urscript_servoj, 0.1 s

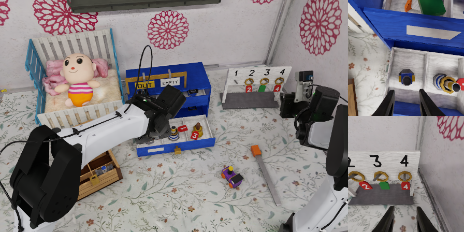R joints -28 97 41 37 -19 -7, 428 -473 128, 94 -13 -31, -13 -99 0, 33. L joints -47 126 103 -46 -27 -50, 398 -14 85, 56 8 -83, 13 -99 0, 37. Camera -119 2 745, 65 -12 -76, -18 -98 0
servoj([-0.4944, 1.7015, 0.7164, 0.6422, -0.3395, -0.1268]) # right
rq_move(162) # right
servoj([-0.8125, 2.2017, 1.7962, -0.8087, -0.4641, -0.8760]) # left
rq_move(153) # left

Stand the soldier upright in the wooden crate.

rq_move(160) # right
servoj([-0.8005, 2.2386, 1.8097, -0.7797, -0.4719, -0.8892]) # left
rq_move(150) # left
